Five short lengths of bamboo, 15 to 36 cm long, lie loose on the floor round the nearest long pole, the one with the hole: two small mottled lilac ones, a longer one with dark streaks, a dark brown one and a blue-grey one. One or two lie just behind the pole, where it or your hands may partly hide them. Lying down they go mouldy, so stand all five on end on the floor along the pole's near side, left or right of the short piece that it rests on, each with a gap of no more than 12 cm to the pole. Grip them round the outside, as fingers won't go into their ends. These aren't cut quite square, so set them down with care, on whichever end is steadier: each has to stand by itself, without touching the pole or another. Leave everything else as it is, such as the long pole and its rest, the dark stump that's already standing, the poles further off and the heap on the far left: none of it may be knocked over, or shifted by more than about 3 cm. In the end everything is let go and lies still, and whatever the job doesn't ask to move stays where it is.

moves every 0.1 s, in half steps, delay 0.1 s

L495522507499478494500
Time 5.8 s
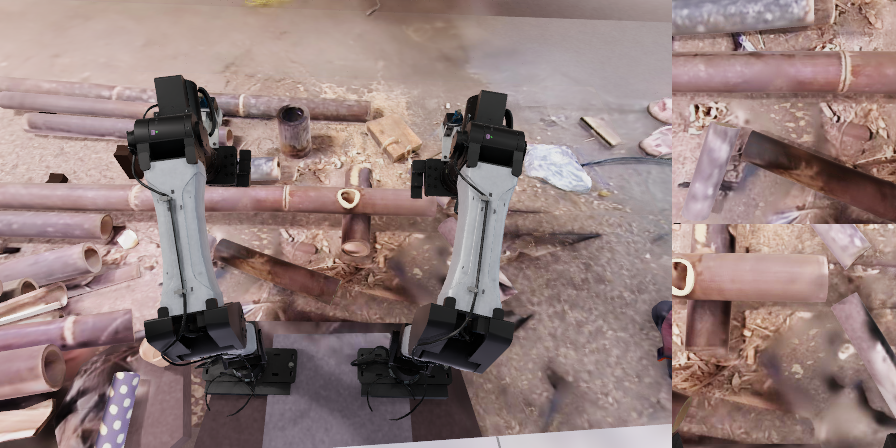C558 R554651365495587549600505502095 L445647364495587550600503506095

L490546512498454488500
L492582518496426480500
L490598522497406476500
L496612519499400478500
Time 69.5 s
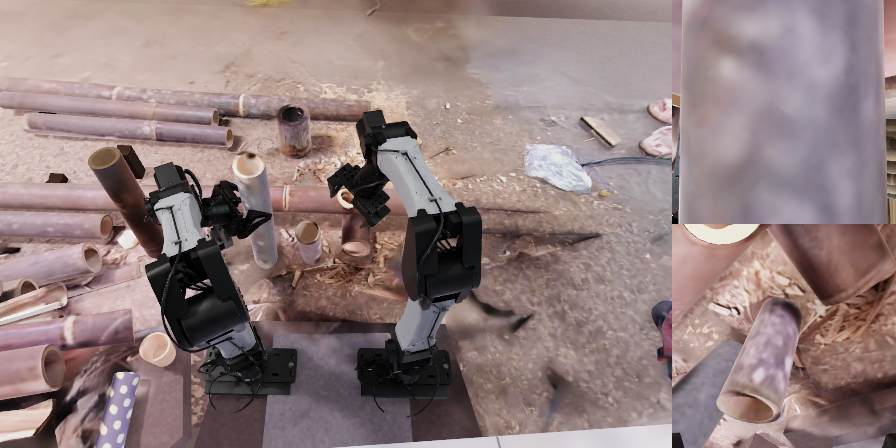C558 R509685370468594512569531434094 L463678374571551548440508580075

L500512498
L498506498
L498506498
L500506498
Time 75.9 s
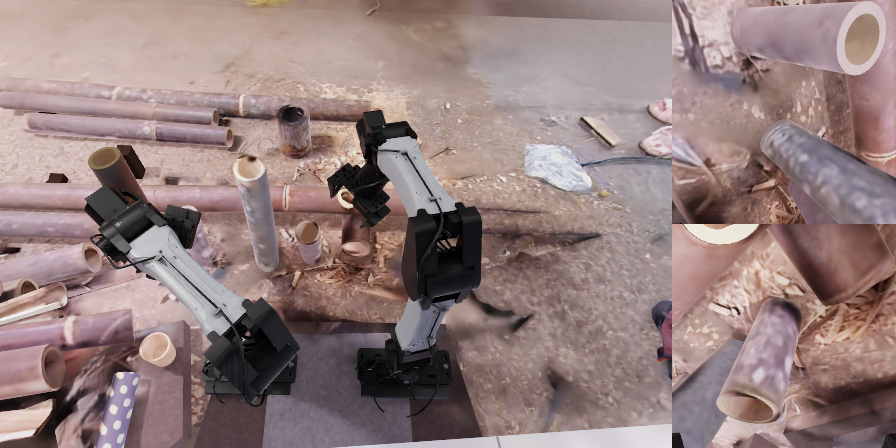C558 R509685370468594512569531434094 L430676342503589545519455587094

done
